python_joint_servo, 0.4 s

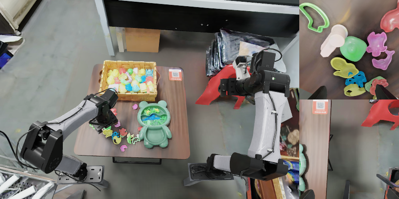R joints -13 77 99 -83 -6 -11, 280 -355 314, 48 0 -88, -2 -100 -1, 92. L joints -29 87 56 -60 0 -64, 217 196 71, 0 1 -100, 58 -81 -1, 63. Camera -120 9 933, 49 -3 -87, -3 -100 2
right.servo_j([-0.232, 1.336, 1.723, -1.451, -0.103, -0.187])
right.gripper.move(0.092)
left.servo_j([-0.506, 1.510, 0.984, -1.041, 0.002, -1.125])
left.gripper.move(0.063)

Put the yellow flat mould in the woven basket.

left.servo_j([-0.511, 1.472, 0.926, -1.020, 0.021, -1.207])
